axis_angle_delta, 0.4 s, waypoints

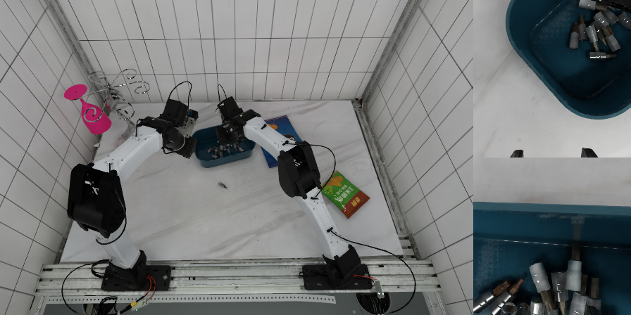R 505 43 50, 40 31 -86, 35 -92 -17, 33. L 395 169 137, 42 -14 -90, -40 -91 -5, 35. Camera -175 -3 909, 57 0 -82, 0 -100 -1

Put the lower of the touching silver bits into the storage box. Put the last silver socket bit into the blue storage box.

right position: -5.3 -9.8 7.8; rotation: 0.01 0.55 -0.84 28.6; gripper: 3.3
left position: -2.3 -3.8 -1.4; rotation: 0.46 0.15 -0.88 34.3; gripper: 3.5
